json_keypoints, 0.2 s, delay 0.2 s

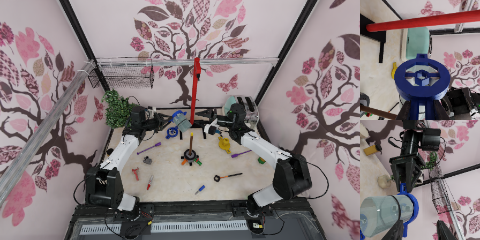R 348 -33 343, 22 98 -1, 35 -7 93, 39. L 391 112 285, 49 -82 -28, 4 -30 95, 24. Camera -127 63 894, 65 -1 -76, -3 -100 -1
{"right": {"points": [322.3, -149.8, 344.5, 337.9, -30.7, 315.4, 358.6, -34.6, 370.6]}, "left": {"points": [332.6, 210.7, 319.2, 392.3, 105.1, 306.1, 390.6, 118.5, 264.2]}}

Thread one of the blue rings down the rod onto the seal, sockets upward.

{"right": {"points": [312.5, -148.9, 352.8, 328.1, -28.8, 327.3, 346.6, -34.2, 384.2]}, "left": {"points": [272.3, 221.6, 392.1, 310.6, 108.2, 379.4, 305.0, 110.2, 360.3]}}
